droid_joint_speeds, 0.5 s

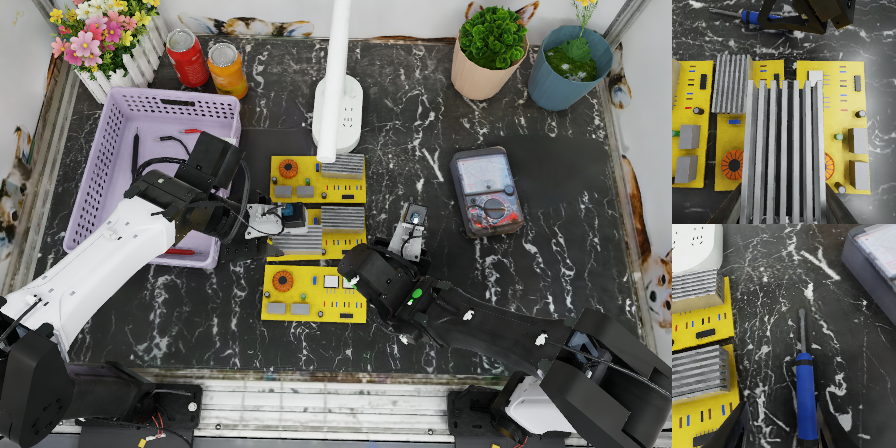R joints 53 87 38 -9 40 57, 278 -115 60, 75 -6 -65, -18 -98 -12, 47. L joints -26 87 62 -46 30 58, 256 84 128, 4 -57 -82, -100 -3 -2, 45. Camera -2 -3 895, 35 -1 -94, 2 -100 2

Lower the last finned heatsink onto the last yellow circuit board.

[-0.14, -0.30, -0.13, 0.26, -0.59, -0.80, 0.42, 0.00, 0.00, 0.00, 0.00, 0.00, 0.00, 0.99]
